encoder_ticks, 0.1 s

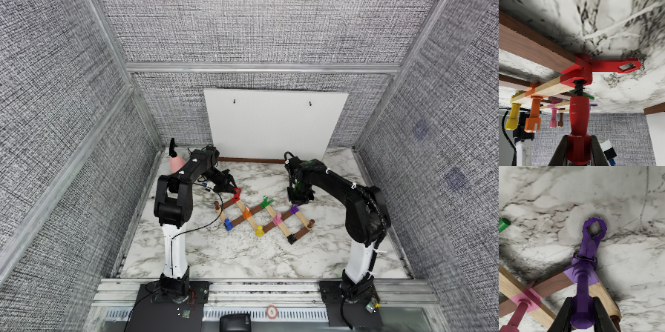R joints 25 111 87 -66 0 22, 328 -151 76, 0 0 -100, 5 -100 0, 19. L joints -9 123 99 -65 43 -89, 387 124 93, -12 -66 -74, 98 -18 0, 19. Camera -124 59 886, 64 0 -77, 0 -100 0
2331,3309,3033,1295,2046,2297,19,1940,3451,3172,1304,2533,1030,19

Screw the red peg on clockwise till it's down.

2331,3309,3033,1295,2046,2297,0,1940,3454,3156,1324,2532,1029,5
